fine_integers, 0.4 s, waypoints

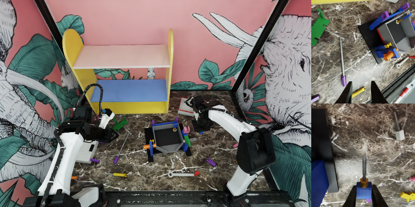R 328 -218 109, 12 -13 -98, 15 -98 15, 21. L 248 237 204, 33 -49 -80, -36 -85 37, 27. Camera -112 36 878, 64 0 -77, -1 -100 0
32827,-21780,10902,29857,2348,1693,2094,24785,23745,20440,25839,-3894,5819,2709

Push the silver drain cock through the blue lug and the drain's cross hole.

25698,-17857,17662,26577,7323,4719,0,23377,14847,21792,22564,-4403,1316,2726
